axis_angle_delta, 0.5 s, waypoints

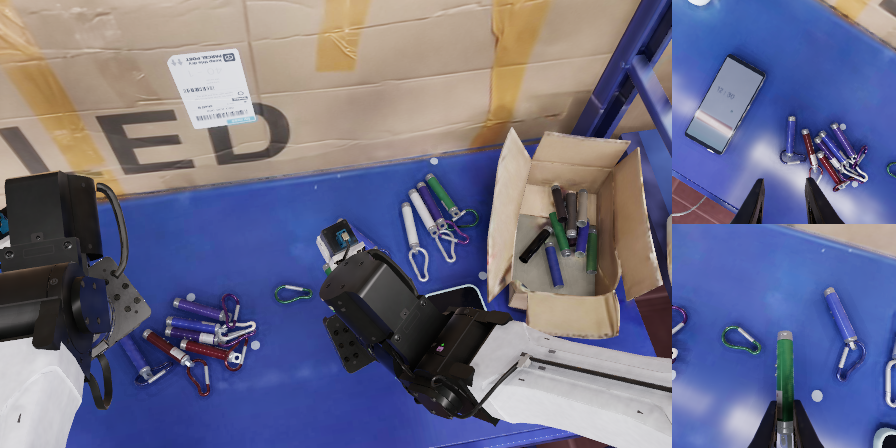R 320 -7 53, 61 19 -77, 31 -95 1, 13. L 312 260 155, 34 21 -91, 50 -86 -1, 31. Camera 56 65 748, 47 -9 -88, -20 -98 0

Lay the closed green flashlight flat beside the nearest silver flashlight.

right position: 9.7 -4.4 1.7; rotation: 0.08 -0.15 -0.99 38.3; gripper: 0.0
left position: 0.0 0.0 0.0; rotation: -0.89 -0.28 -0.37 0.1; gripper: 3.2
